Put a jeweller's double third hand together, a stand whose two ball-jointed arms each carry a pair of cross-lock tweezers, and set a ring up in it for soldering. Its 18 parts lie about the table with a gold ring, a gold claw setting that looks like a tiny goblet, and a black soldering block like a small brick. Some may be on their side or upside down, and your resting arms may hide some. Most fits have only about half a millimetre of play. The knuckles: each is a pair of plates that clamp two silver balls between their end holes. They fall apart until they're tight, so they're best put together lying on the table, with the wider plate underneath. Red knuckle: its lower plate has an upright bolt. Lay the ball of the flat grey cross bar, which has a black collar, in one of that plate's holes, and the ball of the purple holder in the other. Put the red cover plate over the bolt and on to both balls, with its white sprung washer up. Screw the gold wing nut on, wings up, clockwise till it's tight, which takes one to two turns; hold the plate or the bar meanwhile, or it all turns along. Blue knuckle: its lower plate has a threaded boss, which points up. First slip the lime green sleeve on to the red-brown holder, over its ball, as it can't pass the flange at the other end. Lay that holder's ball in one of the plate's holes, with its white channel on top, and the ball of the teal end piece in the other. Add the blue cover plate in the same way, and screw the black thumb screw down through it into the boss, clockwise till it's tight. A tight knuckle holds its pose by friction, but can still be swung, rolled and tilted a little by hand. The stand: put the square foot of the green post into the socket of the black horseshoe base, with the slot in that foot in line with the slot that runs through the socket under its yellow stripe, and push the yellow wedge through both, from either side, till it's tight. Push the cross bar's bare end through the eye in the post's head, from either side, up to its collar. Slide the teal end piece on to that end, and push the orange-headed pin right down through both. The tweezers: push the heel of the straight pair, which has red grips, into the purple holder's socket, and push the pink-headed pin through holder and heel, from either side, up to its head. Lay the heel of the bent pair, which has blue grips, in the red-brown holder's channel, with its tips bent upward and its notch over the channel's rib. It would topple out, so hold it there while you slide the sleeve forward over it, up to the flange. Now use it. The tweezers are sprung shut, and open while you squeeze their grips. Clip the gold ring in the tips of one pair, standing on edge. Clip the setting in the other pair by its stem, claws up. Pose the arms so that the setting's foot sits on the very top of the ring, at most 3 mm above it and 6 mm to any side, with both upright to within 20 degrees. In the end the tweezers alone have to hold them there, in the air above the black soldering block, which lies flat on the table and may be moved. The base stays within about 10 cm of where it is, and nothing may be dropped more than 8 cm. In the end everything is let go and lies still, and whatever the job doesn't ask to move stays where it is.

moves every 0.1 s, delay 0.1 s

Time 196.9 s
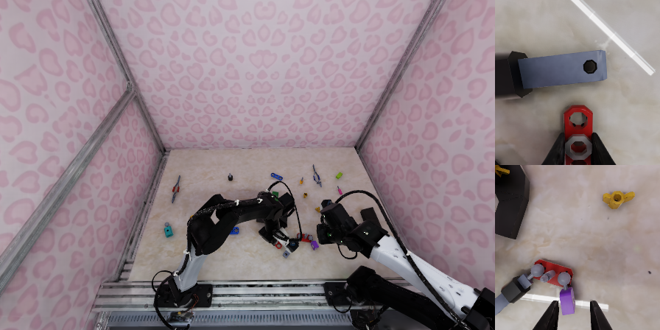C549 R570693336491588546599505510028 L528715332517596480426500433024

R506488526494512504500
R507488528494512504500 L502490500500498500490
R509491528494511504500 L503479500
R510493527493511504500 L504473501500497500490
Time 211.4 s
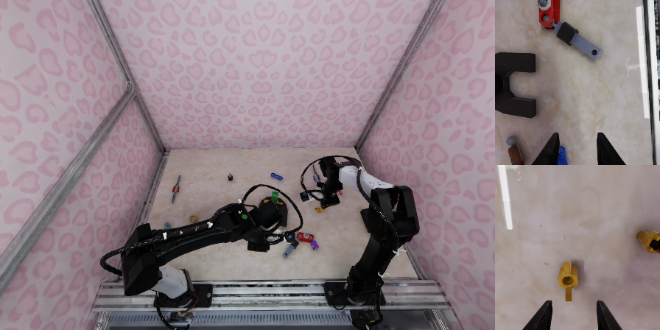C549 R582704371499600503488497599039 L516684323532593517488521403035

R500500494496498499500
R500500496497499499500
R500500497
hold
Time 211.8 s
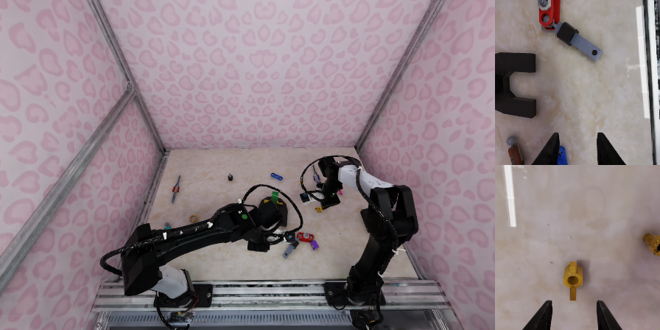C549 R582704370500600500486500599039 L516684323532593517488521403035

hold
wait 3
R500509501
R499517501
R499521500
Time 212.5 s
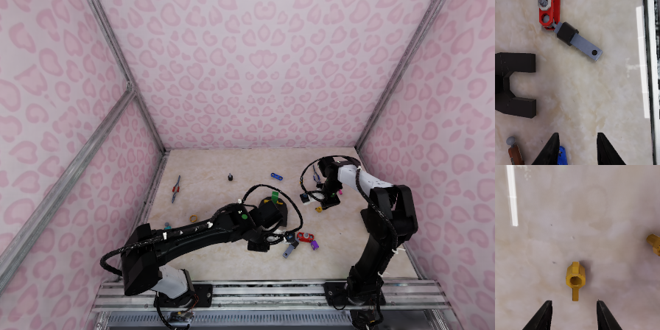C549 R582704369500600500486500599039 L516684323532593517488521403035

R500522499
R500519499
R500516501
R500515500
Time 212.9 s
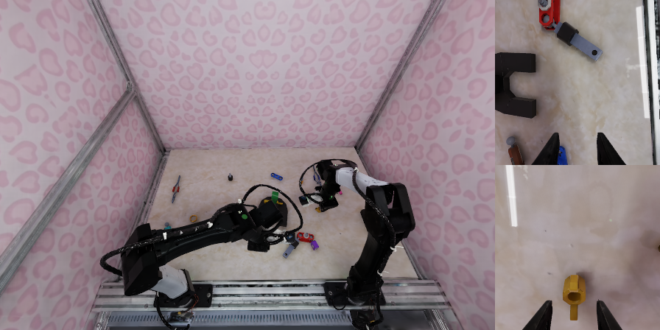C549 R581709369500600499486501599039 L516684323532593517488521403035

R500515499
R500515498
R500512498
R500511498
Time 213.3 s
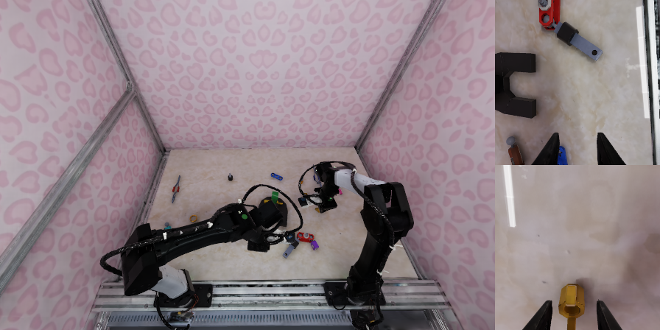C549 R581712370500600500486500599039 L516684323532593517488521403035

R500510498
R500509497
R501508496
R501506496
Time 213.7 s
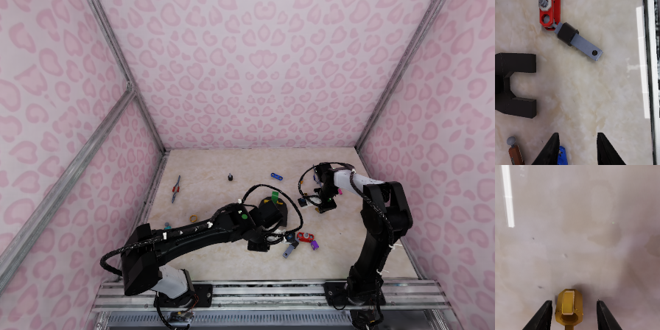C549 R581713370500600500486500599039 L516684323532593517488521403035

R501506496
R501505496
R501505496
R501504497
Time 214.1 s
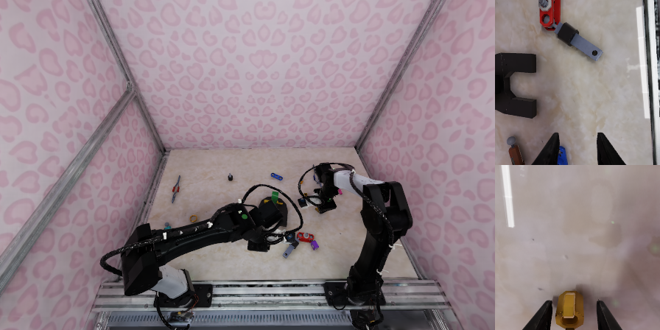C549 R581714370500600500486500599039 L516684323532593517488521403035

R500502499
hold
R500500500500501500462
R500500500500501500462
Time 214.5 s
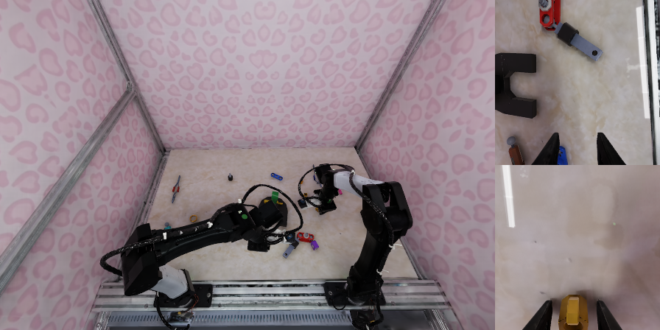C549 R581715369500600500486500599030 L516684323532593517488521403035

R500500500500500500481
R500500500500500500481
R500500500500500500481
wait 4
R499490497500499500490 L491500513500494500500
R497481495500498500490 L483500526500489500500
R496473494500497500490 L477500535500486500500
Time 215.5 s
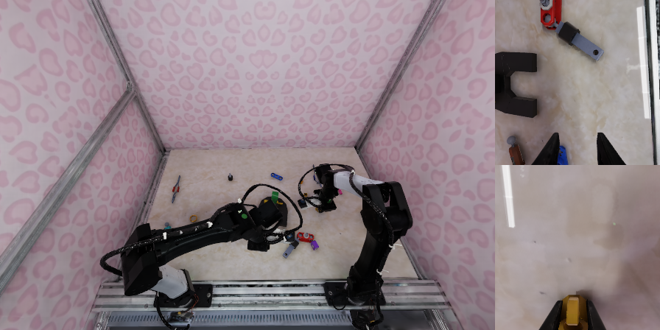C549 R581715369500600499486501599021 L515684325531593517490521403035

R491469487501491501490 L474500536499485500500
R486468483502486501490 L473500533499485500500
R483472479502483501490 L473500531499486500500
R483479472501481500490 L471501530499486500500
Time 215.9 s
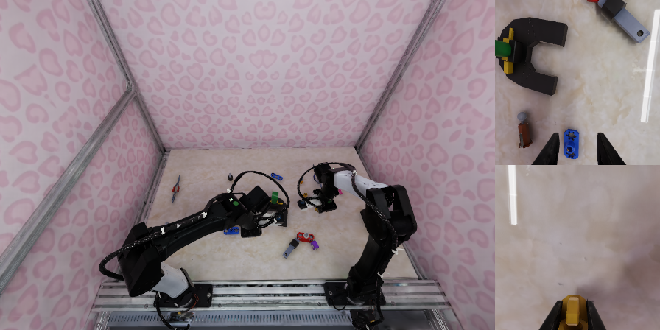C549 R578709366500600500479500598021 L507684337528593523508522403035

R484483469499481500490 L469501529499485500500
R485483470500481500490 L469501527499486500500
R484481472500480500490 L467501525499486500500
R484481472500480500490 L466501524499485500500
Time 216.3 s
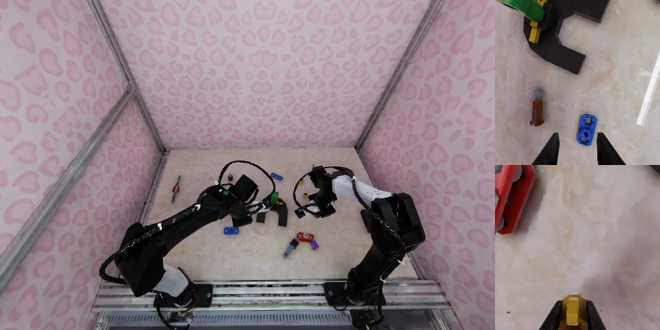C549 R572705357500600499462501592021 L497684348523593527524522405035

R485482472500481500490 L466501523499485500500
R486482471500481500490 L464500521499485500500
R486482470500481500490 L462500520499485500500
R487483470500481500490 L462501518499485500500
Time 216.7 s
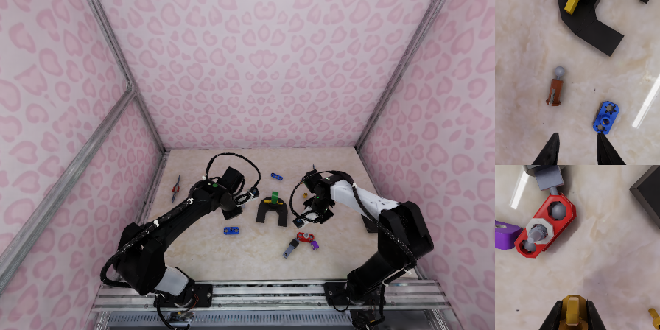C549 R566701349500600500445500583021 L485684356519593531540522411035

R492487479500486500490 L475501511499490500500
R493488479499487500490 L488501504499495500500
R492489479499487500490 L497501499
R490488477500485500490 L499501498
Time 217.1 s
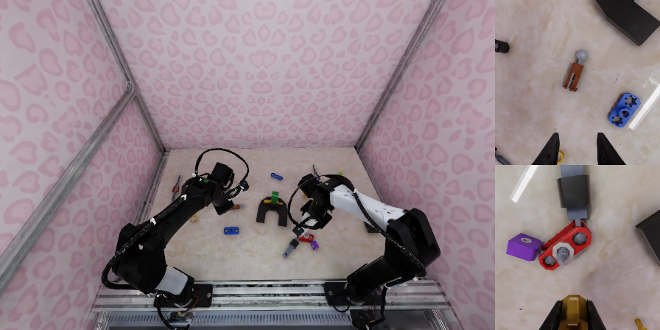C549 R562698343500600500434500575021 L478684361515593533549522416035

R492488479500486500490 L500501498
R497490485500491500490 L500501498
R500497491500494500490 L500501498
R502502494500496500490 L499501498
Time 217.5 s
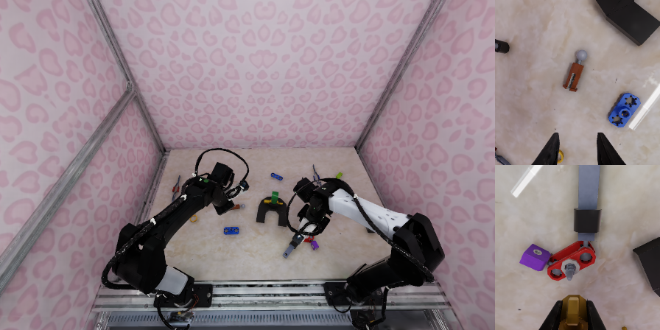C549 R559696338500600500426500567021 L478684361515593533549522416035

R502504496500497500490
R500504499501497501490
R498504501502497502490
R498505501502497502490
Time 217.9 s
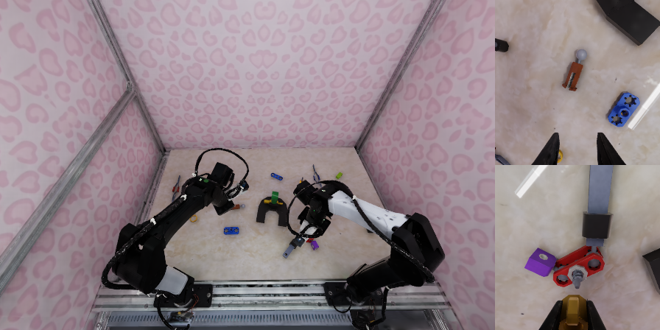C549 R560698336501600498425502566021 L478684360515593533549521416035

R498503501502498502490
R497500502502498502490
R497498502502498501490
R498497501
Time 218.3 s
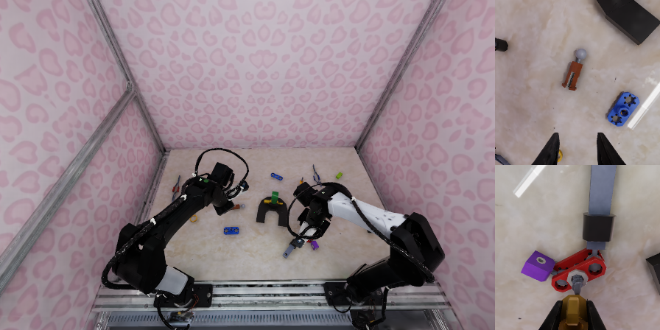C549 R559700336501600499425501566021 L478684360515593532550521416035

R499497501
R499497501
R499497501
R499497501
R499497501
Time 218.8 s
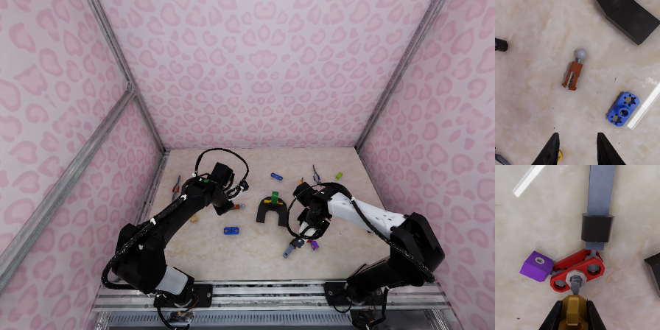C549 R559700336501600499425501566021 L478684360515593532550521416035

R499498501
R499498501
R500498501
hold
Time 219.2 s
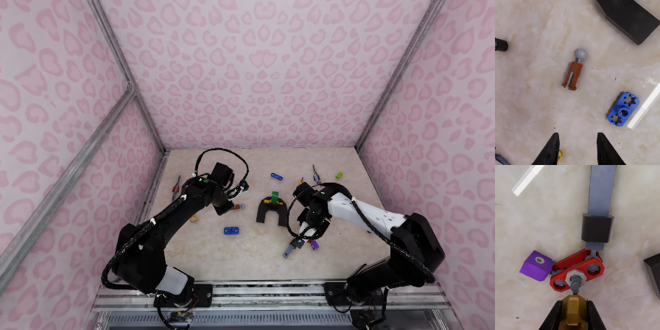C549 R559700336501600500424501565021 L478684360515593532550521416035

hold
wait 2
R500503501499500501490
R500506500
R500506500
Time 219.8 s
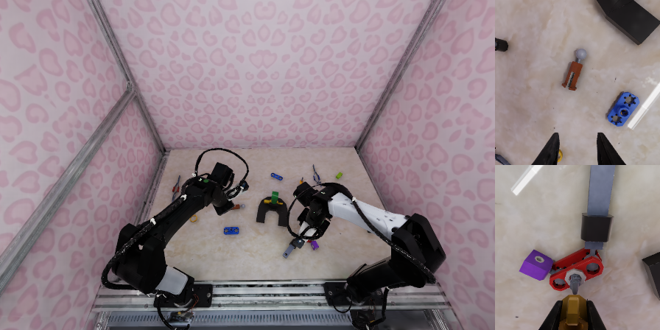C549 R559700336500600500424500564021 L478684360515593532550521416035

R500508499
R501510498
R501512497
R501513497
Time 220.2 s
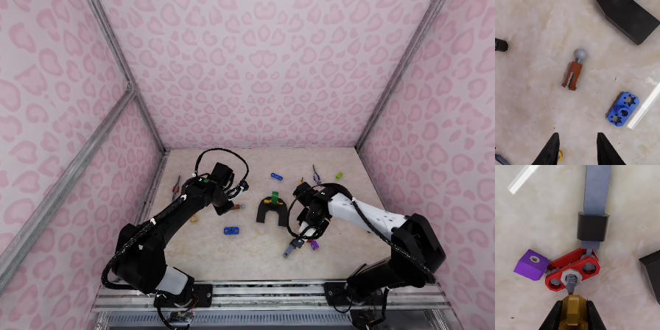C549 R559700337499600502423499564021 L478684360515593532550521416035

R501511497
R501510497497501500490
R501509497497501500490
R502509496496501500490
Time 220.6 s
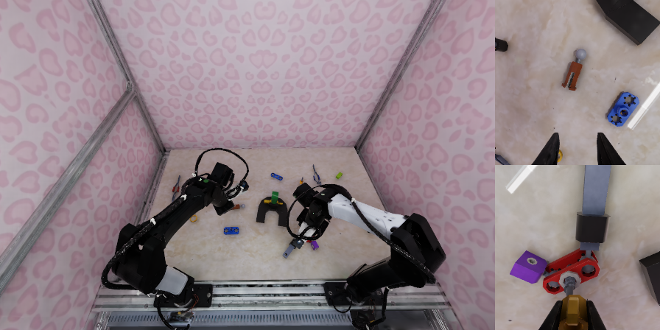C549 R558701337499600502423498564021 L478684360515593532550521416035

R502508495496501500490
R502508495496501499490
R501507495497500500490
R500505497
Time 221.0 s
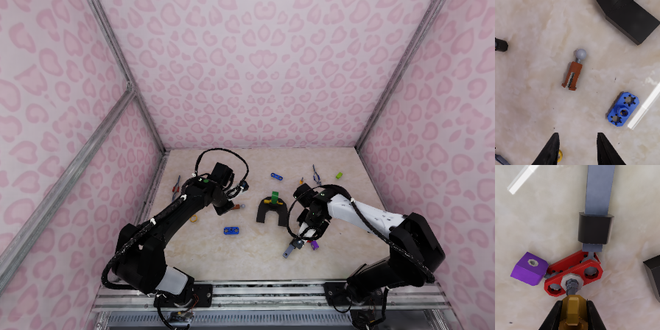C549 R559703337499600501423499564021 L478684360515593532550521416035

R500502498
hold
hold
hold
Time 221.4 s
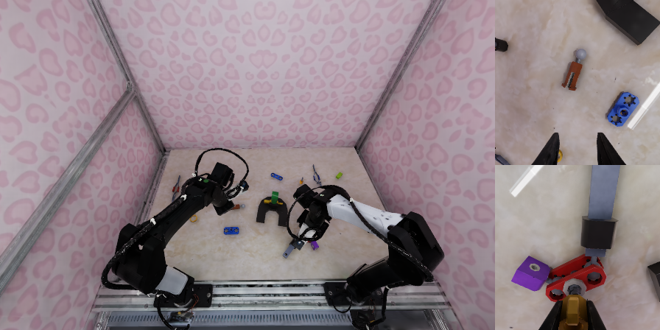C549 R559703336499600499423500564021 L478684360515593532550521416035

R500502500
R500505500499500500490
R500507500
R500509500
R501508499499500500490
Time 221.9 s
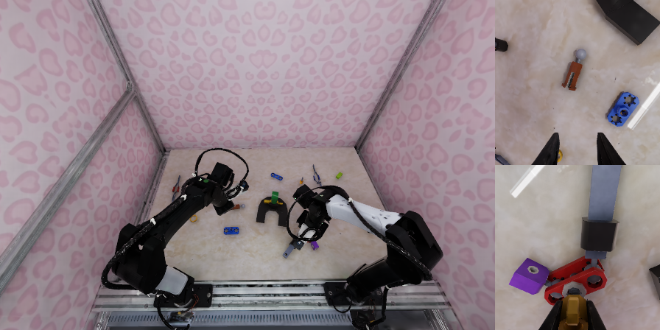C549 R559705336499600499423500564021 L478684360515593532550521416035

R502506498499500499490
R501503498
R501502498
R501502498
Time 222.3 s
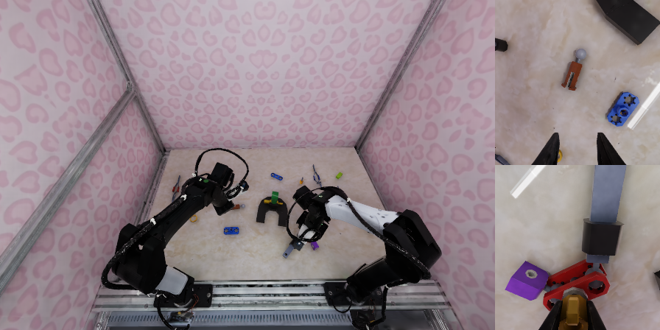C549 R559706336499600498423500564021 L478684360515593532550521416035

R501502498
R501502498
R501502499
R502502499
R502502499
R501502499
R501501499
R501501499
R502501499
R502501499
R503505496497500498490
R505508493496500497490
R505509493496500497490
R505509493496522497490
R505509493496544496490
R505509492496562496490
R506509493496572495490
R506509493496577495490
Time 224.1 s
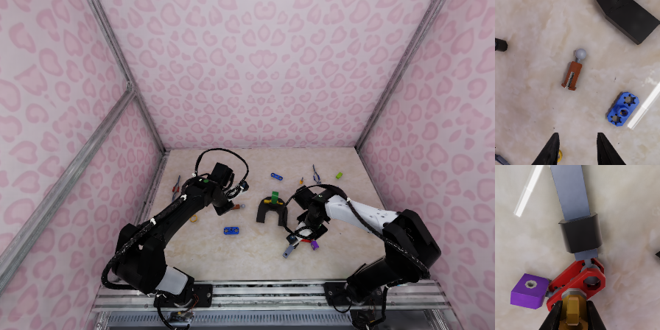C549 R559706336498600498452501588021 L478684360515593532549521416035

R506509492496580495490
R506509492496581495490
R506509492496582495490
R506508492496582495490
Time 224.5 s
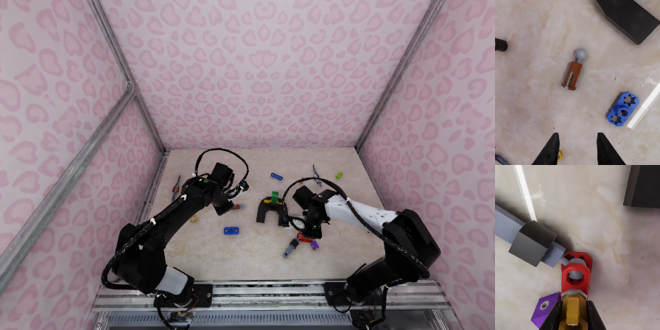C549 R559707337498600498523502597021 L478684360515593532549521416035

R506508492496582495490
R506508492496582495490
R506508492496582495490
R506508492496583495490
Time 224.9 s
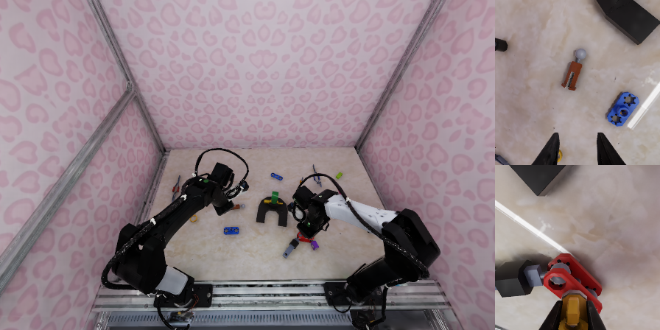C549 R559707337499600499584502554021 L478684360515593532549521416035

R505507492497583495490
R505507492497583495490
R506507492497582495490
R506507493497582495490
